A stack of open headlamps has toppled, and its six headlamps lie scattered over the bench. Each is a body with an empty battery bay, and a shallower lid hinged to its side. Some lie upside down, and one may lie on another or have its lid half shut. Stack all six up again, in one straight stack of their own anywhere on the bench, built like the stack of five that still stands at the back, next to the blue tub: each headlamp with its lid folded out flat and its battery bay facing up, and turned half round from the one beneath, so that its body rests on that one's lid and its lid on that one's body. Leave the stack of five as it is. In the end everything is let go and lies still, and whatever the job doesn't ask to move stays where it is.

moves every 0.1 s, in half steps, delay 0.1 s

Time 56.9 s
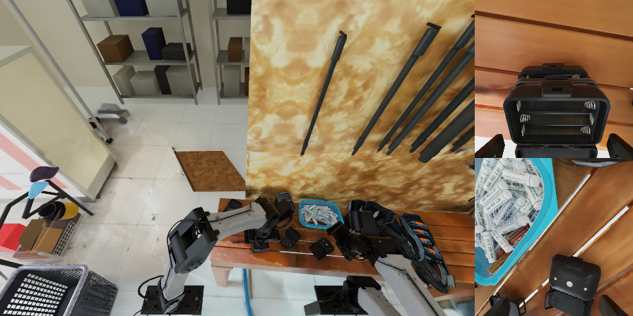C548 R591695317495591541555537425074 L522703318497600501599502510086

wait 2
R500500500499500496500 L500488500
R500500500497502492500 L500478500
R500500500494506483500 L500458500
R502500499492510475500 L500436500
R508502499488516464500 L501428504
R518502496485522456500 L496432501
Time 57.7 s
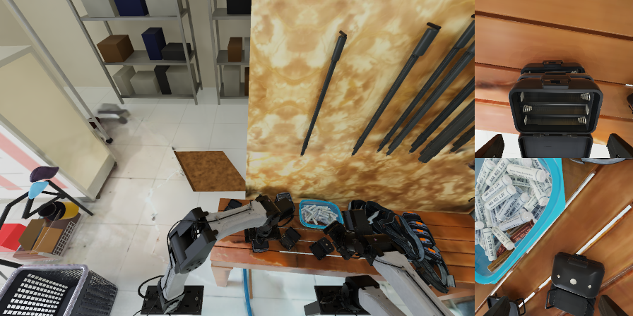C548 R588695318501592540558532425074 L523700318497600501599503510087

R523502492486526452500 L483452512506508498500
R528500490487528449500 L472466524510514499500
R532498487488528451500 L459476548520524495500
R532496487490526453500 L451482567527530493500
R532494487494522462500 L462482562528528490500
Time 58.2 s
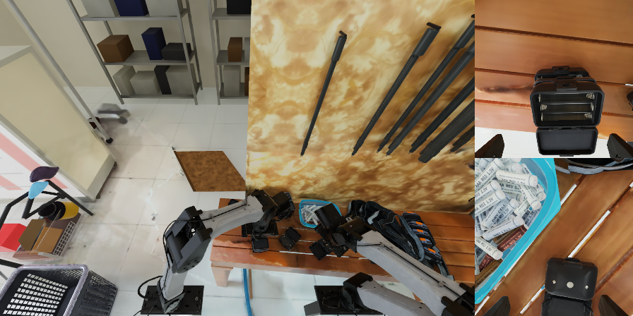C548 R587697319526592529556510418074 L518697322496600503600503504087

R531494485494516468500 L469482572532530487500
R530494483495514472500 L473482577535536486500
R525494485494508475500 L476482572534532488500
R522496484493506479500 L472482579536534488500
R522496484494504483500 L474480585540538487500
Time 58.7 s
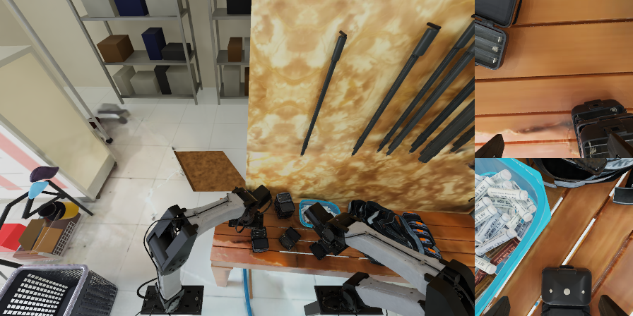C548 R588698319538589526550503414074 L509699331501599513600501490087

R520496485493502485500 L478480577536534488500
R520496485494500487500 L475478582538536487500
R518496485494498487500 L483474582540536487500
R516496486494498489500 L482476578538536487500
R511498490495498491500 L499470559530528488500
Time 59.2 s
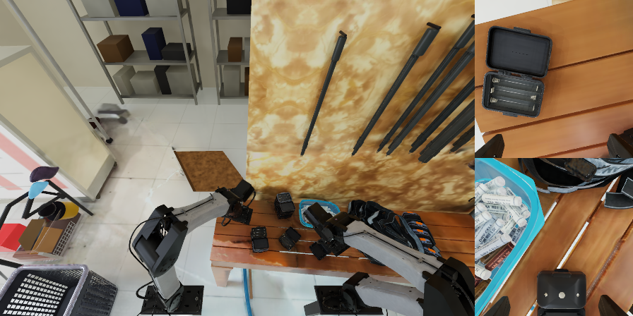C548 R590697318543587524549500413074 L499702344508596527596500471087

R506500494 L507468552527526487500
R503500497 L509466545527522487500
L502470544525520487500
L501468542523516488500
L507466540521516489500
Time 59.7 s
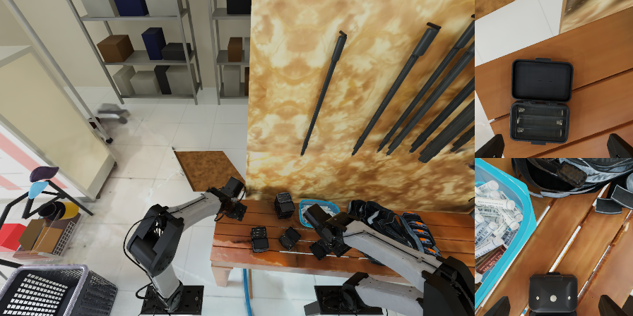C548 R591697317545586523549497413074 L495703351514593533592501461087

L512466534521514489500
L510466530520512489500
L508468529518512490500
L506468530518512490500
L509468527518510490500
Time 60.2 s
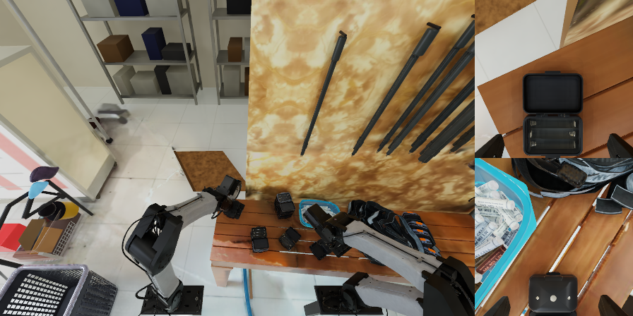C548 R591697317545586523549497413074 L493704355518591537589501454087

L511468520516506490500
L516466516513504489500
L516464516513504489500
L514464516513502489500
L514466516512502492500
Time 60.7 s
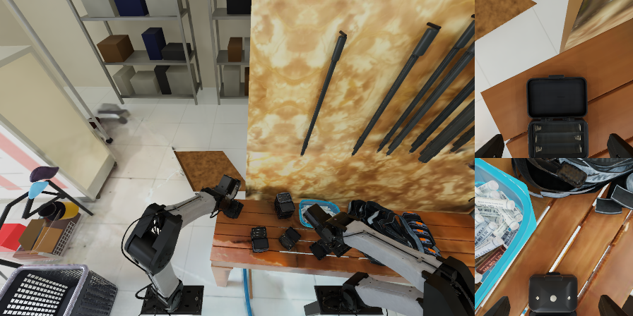C548 R591697317545586523549497413074 L493704356520590538588501452087

L511470513510502492500
L510480509507502496500
L506488506
L503494503
L503496503
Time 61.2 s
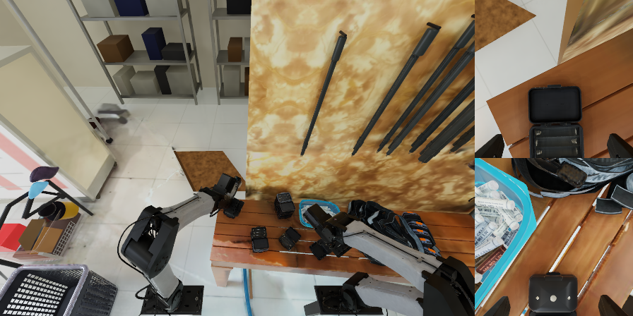C548 R591697317545586523549497413074 L494700358523588542587500451087

L503496503
L501496504
L501496502
L501498502
L501496502
L501498502
L501498502
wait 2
L501508502500498500500
L503518503500496500500
L504534505500494500500
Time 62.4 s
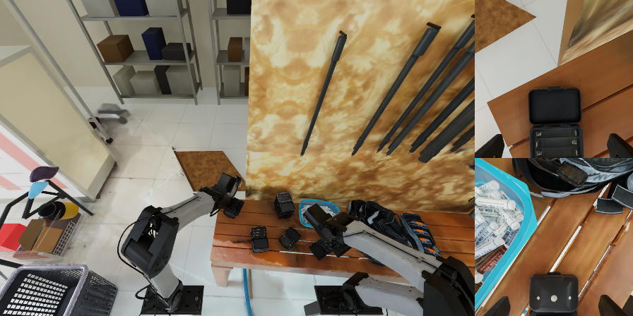C548 R591697317545586523549497413074 L494700358523588542587500451087

L503550503498494501500
L499564498496492501500
L495568491492492503500
L494564487493494504500
L495554491495494504500
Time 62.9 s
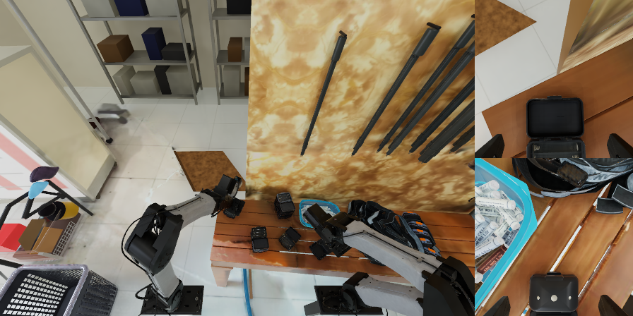C548 R591697317545586523549497413074 L496702360525586545588500452087

L495554491495496504500
L492556488493496504500
L491558486491496505500
L491552486491496505500
L493550485491496505500
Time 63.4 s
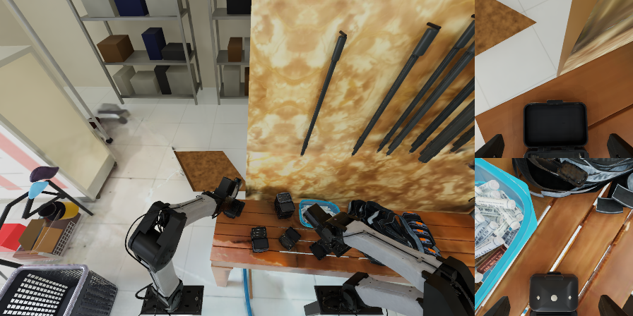C548 R591697317545586523549497413074 L496706361525585546588499453087

L492550484491496505500
L492548482491496505500
L490546482491496505500
L490542482491496505500
L490540482491496505500
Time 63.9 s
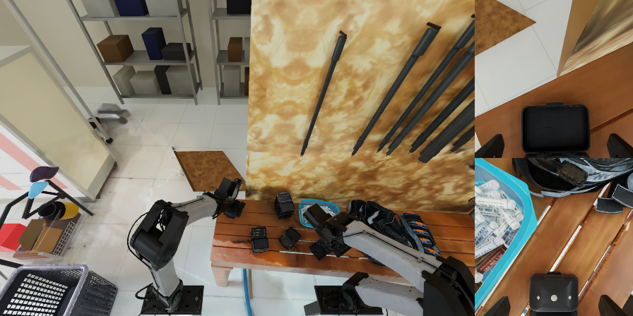C548 R591697317545586523549497413074 L496707361525585546588499453087

L490542482491496505500
L489542480491496505500
L490536482491496505500
L495520491495498504500
L499504498
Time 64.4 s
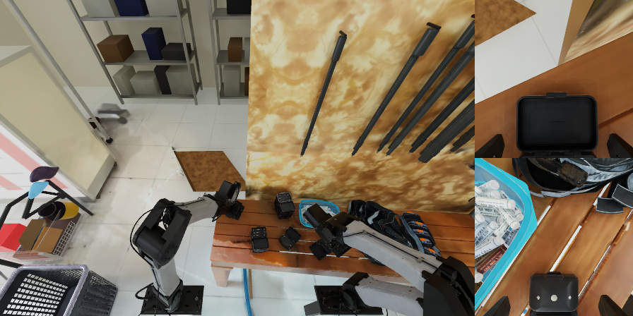C548 R591697317545586523549497413074 L495712359523587543589499454087

hold
hold
hold
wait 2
L501498502500500500465
L501498502500500500465
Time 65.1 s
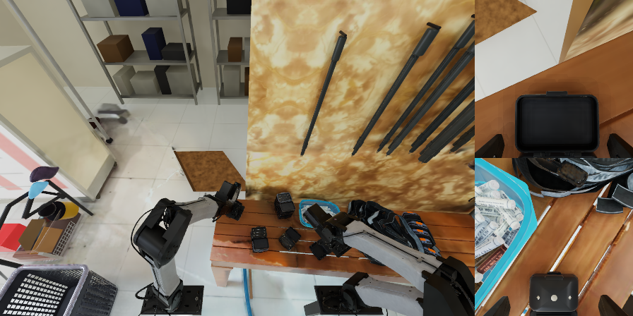C548 R591697317545586523549497413074 L495713359522588543589500454079

L501498502500500500480
L500498500500500500491
L500498500500500500491
L501498502500500500491
L501490502
L500480500
L502460499
L505440496502498499490
